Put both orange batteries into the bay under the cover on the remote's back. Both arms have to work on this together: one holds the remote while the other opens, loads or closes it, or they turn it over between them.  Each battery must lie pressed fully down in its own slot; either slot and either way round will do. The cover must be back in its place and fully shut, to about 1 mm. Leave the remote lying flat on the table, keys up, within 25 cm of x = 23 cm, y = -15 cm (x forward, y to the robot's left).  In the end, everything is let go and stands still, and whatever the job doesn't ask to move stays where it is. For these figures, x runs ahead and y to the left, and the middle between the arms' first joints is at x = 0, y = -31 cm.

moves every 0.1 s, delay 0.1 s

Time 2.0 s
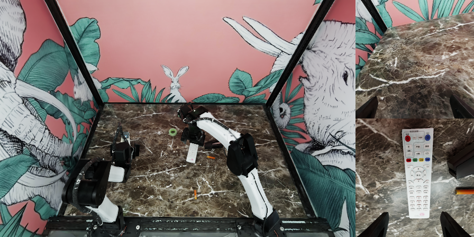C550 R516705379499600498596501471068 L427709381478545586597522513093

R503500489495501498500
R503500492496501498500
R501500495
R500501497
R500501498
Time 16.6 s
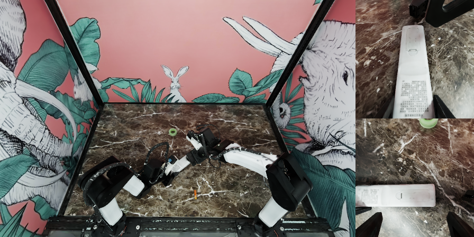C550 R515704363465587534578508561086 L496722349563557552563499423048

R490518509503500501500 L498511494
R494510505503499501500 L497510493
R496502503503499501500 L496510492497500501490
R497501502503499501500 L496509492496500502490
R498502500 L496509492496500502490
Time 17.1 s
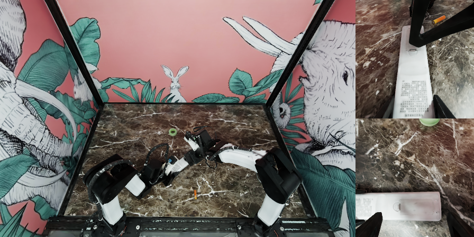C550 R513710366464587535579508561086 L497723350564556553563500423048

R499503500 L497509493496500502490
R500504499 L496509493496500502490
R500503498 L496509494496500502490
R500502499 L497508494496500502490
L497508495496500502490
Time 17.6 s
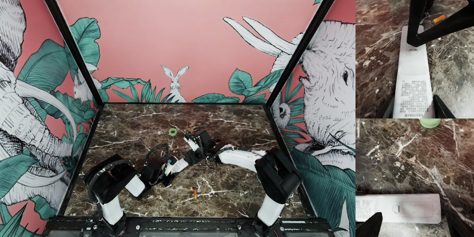C550 R512710366463586536578508562086 L497723349564556553563500423048

R501502500 L497508495497500502490
R502502500 L497508495497500502490
R502501500 L497508495497500502490
L497508496497500502490
L497507496497500502490
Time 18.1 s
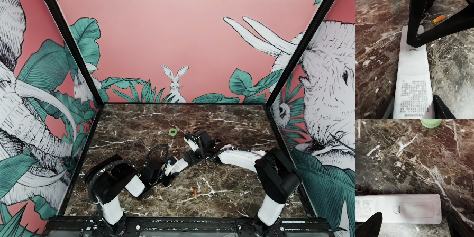C550 R512710366463586536578508562086 L496723349564555553564500423048

L497507496497500502490
L497507496497500502490
L497507496497500502490
L497507496497500502490
L498507496497500502490
L498506497
L498505497
L498505497
L498505497
L498505497
L498505498
L498505498
L498505498
L498505498
L498504498
L498504498
L498504498
L499504498
L499504498
L499503498
L499503498
L499503499
L499502499
L499502499
L499502499
R499504503500500501500 L499503499
R499509505499500503500 L499505499
R498513507499500504500 L499506499
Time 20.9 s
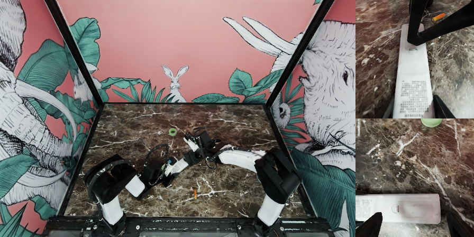C550 R512711365463586536578508562086 L496723349564556552564500423048

R497514509499499506500 L499508499
R497509508500499505500 L499507499
R497503506501499505500 L499507499
R496499503502499504500 L498508498
R496498502501499503500 L498508498
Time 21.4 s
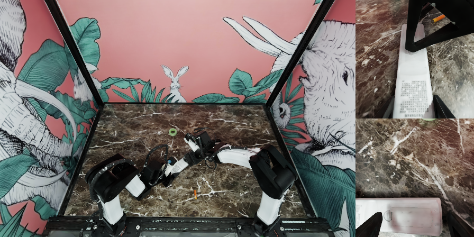C550 R513715367462586534578510562086 L497723349564555553564500423048

R497499502501499503500 L498508498
R497498502 L498508498
R498499502 L498508498
L498508498
L498508498
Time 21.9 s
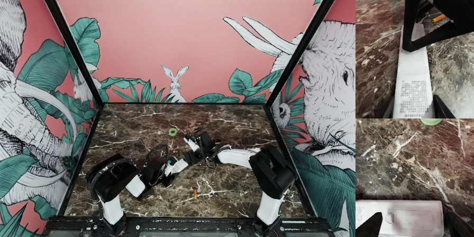C550 R512714368459584535577512562086 L497723349564555553564500423048

L498507498
L498507498
L498508498
L498508498
R501504499499500499500 L498507498
R502507499498500498500 L498507498
R503510499498501498500 L498507498
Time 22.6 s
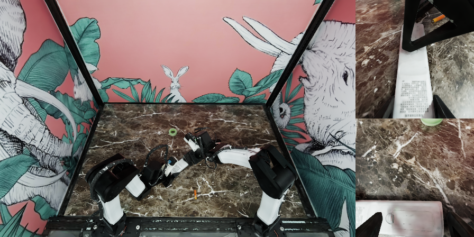C550 R512715368459584535577512563086 L497723349564555553564500423048

R503511499497501498500 L498507498
R504511499497501498500 L498507498
R504511499497501498500 L498507498
R502507499 L498508498
R501505499 L498508498
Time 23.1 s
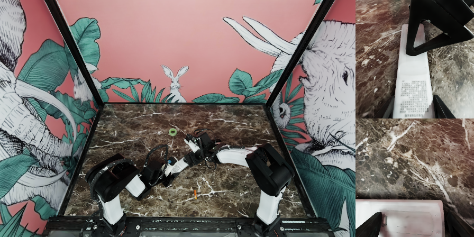C550 R513718368460586533578512562086 L497724349564555553564500423048

R501504498 L498507498
R501504498 L498507498
R501504498499500498495 L498507498
R501504498499500498495 L498507498
R501504498499500498495 L498508498
R502504499499501498495 L498507498
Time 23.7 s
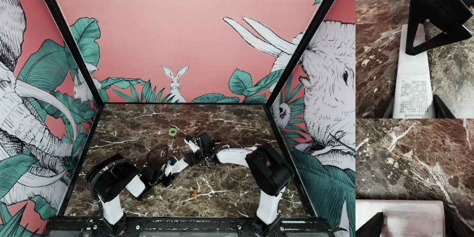C550 R513719368460586532577513562082 L497724349564555553564500423048

R502504499499501498495 L498507498
R502504499499500498495 L498507498
R502504499499500498495 L498507498
R502503499499500498495 L498507498
R502502499497500500508 L498507498
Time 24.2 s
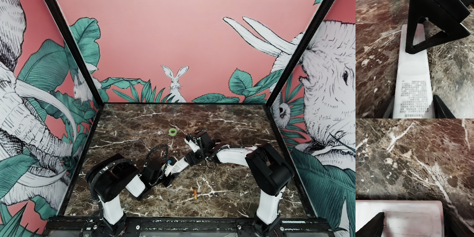C550 R513719368460586532578513561079 L497724349564555553563500423048

R503500499495500503500 L498507498
R502498499494500505500 L498507498
R502496498493500507500 L498507498
R502494498492500509500 L498507498
R502493498491501511500 L498507498
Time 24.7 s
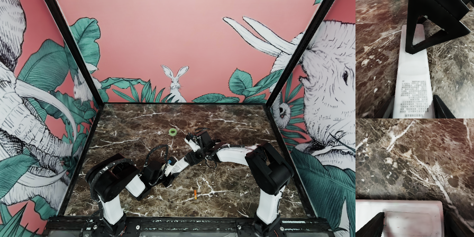C550 R513719368458586530577516561079 L497724349564555553563500423048

R502492499490501511500 L498507498
R502491499490501511500 L498507498
R502492498492501509500 L498507498
R502493498494501507508 L498507498
R501494499495502506514 L498507498
